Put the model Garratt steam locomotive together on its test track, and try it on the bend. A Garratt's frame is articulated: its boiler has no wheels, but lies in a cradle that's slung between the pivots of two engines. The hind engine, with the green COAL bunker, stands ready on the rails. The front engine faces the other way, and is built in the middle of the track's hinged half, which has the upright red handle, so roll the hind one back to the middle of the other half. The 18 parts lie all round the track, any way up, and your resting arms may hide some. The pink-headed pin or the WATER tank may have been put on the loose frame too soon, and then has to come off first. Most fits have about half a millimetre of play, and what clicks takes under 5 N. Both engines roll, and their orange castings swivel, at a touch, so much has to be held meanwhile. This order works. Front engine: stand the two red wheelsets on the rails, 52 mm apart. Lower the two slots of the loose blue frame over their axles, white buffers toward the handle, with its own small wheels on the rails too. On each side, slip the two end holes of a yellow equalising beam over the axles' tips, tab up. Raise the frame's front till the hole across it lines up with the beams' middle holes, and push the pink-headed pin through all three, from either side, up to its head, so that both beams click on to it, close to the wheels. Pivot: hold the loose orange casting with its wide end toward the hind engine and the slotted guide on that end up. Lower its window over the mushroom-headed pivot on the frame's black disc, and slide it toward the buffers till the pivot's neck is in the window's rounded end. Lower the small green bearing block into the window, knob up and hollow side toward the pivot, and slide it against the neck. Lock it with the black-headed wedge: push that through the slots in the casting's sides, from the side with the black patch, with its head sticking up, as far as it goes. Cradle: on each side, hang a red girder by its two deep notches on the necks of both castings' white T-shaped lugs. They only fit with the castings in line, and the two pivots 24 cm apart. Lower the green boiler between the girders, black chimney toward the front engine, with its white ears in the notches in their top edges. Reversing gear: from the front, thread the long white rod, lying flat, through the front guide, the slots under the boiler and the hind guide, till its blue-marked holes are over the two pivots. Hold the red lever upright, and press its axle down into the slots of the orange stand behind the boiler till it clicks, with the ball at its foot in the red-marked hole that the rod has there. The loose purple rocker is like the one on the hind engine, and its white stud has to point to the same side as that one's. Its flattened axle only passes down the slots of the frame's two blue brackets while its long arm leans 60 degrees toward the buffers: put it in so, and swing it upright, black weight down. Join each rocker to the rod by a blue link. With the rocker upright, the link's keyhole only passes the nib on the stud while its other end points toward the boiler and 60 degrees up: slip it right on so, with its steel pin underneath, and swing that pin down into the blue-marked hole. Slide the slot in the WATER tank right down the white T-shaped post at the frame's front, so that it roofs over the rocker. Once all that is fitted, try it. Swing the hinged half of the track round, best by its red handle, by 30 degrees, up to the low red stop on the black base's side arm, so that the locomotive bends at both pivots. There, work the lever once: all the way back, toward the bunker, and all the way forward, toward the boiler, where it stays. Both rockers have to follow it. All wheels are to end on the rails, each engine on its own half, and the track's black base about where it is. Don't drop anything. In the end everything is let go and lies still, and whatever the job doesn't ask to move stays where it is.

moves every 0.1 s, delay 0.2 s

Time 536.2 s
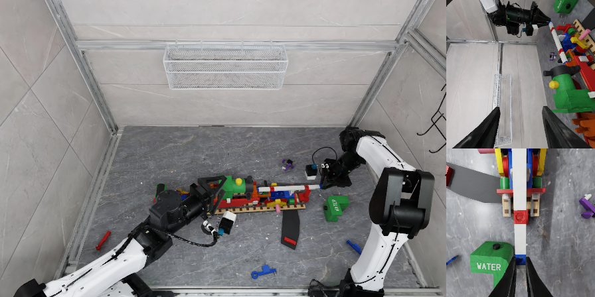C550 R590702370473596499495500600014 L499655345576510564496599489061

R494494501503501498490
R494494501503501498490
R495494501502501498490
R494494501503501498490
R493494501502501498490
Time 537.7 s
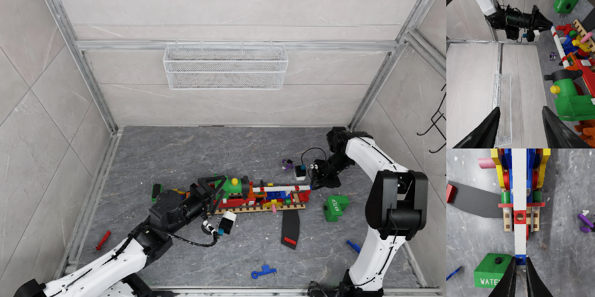C550 R581702369473596500496499600014 L499655345576510564496599489061

R491495502
R491495502
R491495502
R491495502
R491495502
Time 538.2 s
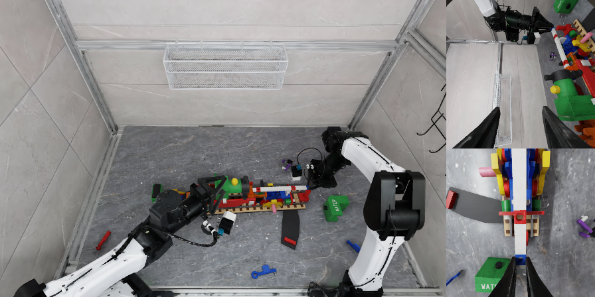C550 R577701369474596499496499600014 L499655345576510564496599489061

R491495502
R491495502
R491495502
R491495502
R491495502
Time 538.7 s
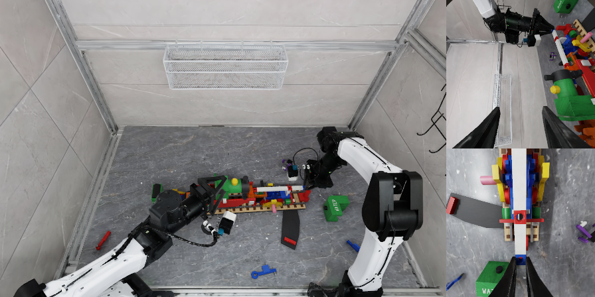C550 R574701368474597499496500600014 L499655345576510564496599490061

R491495502
R491495502
R491495502
R491495502
R491496502
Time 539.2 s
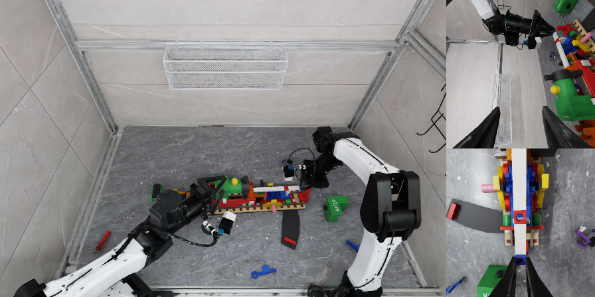C550 R571701368474597499496500600014 L499655345576510564496599490061

R491496502
R491496502
R491496502
R491496502
R491496502
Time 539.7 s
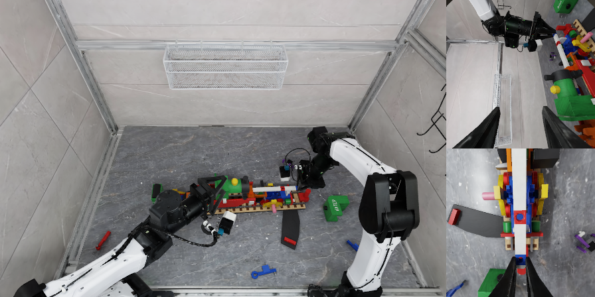C550 R567701368474597500496499600014 L499655345576510564496599490061

R491496502
R490496502
R488496502
R487497502
R500500500500500500490
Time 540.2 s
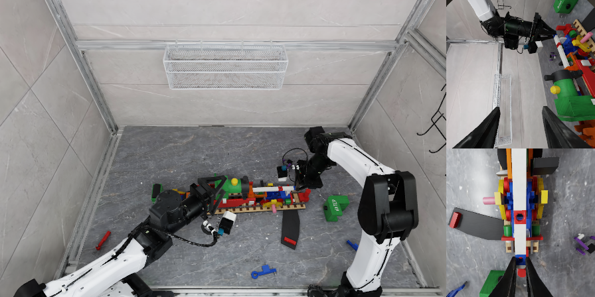C550 R566701368475597500497499600014 L499655345576510564496599490061

R500500500
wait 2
R498499501501500499490
R495498502
R494498503502500498490
R491498503
R489497503
R489497503
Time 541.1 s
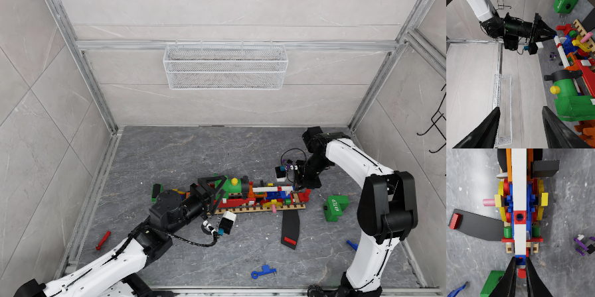C550 R565701367476597500497499600014 L499655345576510564496599490061

R489497503
R487497503
R486497503
R484497503502499500490
R483497503
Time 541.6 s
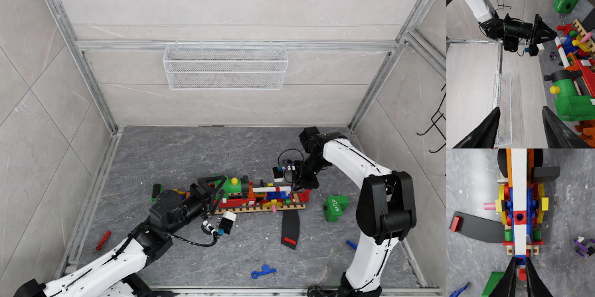C550 R563701367478598500497499600014 L499655345576510564496599490061

R484497503
R483498503
R482498502
R481498502
R480498502
